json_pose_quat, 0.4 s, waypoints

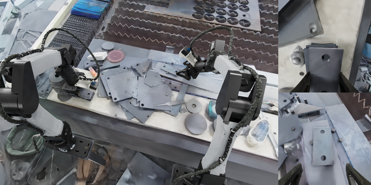R 490 -128 55, 21 70 -68, 95 -31 -3, 77. L 237 316 41, -4 -14 -99, -100 -3 4, 49. Camera -60 -54 753, 45 13 -88, 27 -96 0
{"right": {"position": [0.490, -0.128, 0.055], "rotation": [0.243, -0.747, -0.533, -0.314], "gripper": 0.077}, "left": {"position": [0.237, 0.316, 0.041], "rotation": [0.063, 0.716, -0.694, 0.036], "gripper": 0.049}}

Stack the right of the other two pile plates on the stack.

{"right": {"position": [0.491, -0.119, 0.058], "rotation": [0.259, -0.725, -0.548, -0.327]}, "left": {"position": [0.241, 0.315, 0.042], "rotation": [0.056, 0.710, -0.700, 0.052], "gripper": 0.030}}
